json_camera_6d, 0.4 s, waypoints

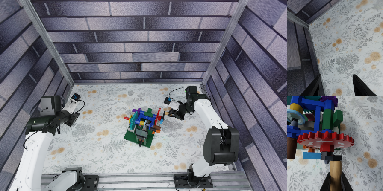R 163 113 851, -59 36 73, 31 -72 61, 17. L -379 92 737, -8 -5 100, 85 51 10, 56. Camera 903, 0 -63 -78
{"right": {"position": [0.163, 0.113, 0.851], "rotation": [-0.748, -0.587, -0.311, 0.313, -0.725, 0.614], "gripper": 0.017}, "left": {"position": [-0.379, 0.092, 0.737], "rotation": [0.513, -0.858, 0.001, 0.854, 0.511, 0.096], "gripper": 0.056}}

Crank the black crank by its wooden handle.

{"right": {"position": [0.157, 0.126, 0.837], "rotation": [-0.743, -0.591, -0.314, 0.313, -0.721, 0.618], "gripper": 0.000}, "left": {"position": [-0.378, 0.092, 0.738], "rotation": [0.511, -0.860, -0.005, 0.856, 0.508, 0.094], "gripper": 0.055}}
